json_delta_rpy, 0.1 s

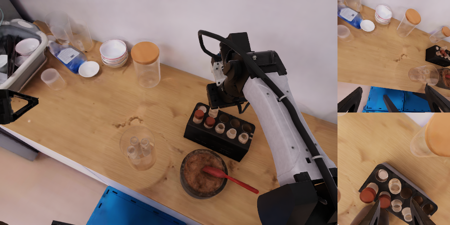R 456 -78 166, 28 10 -96, 38 -93 2, 43. L 278 385 310, 65 -27 -71, -5 -95 31, 92. Camera 102 9 703, 47 9 -88, 19 -98 0

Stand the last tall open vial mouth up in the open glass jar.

{"right": {"position": {"x": 1.3, "y": 1.1, "z": -5.0}, "grip": 0.48}}
